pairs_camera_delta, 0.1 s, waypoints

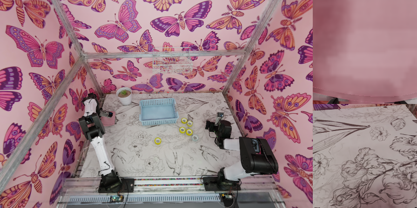R 421 130 952, 13 -40 91, 99 9 -10, 92. L -468 122 1050, -20 61 76, 6 79 -61, 56. Camera 895, -1 -64 -77

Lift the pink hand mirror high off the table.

R: position x=+0 y=+0 z=+0 | L: position x=+0 y=-2 z=-2 rotation rx=+0.6 ry=-0.3 rz=-0.3
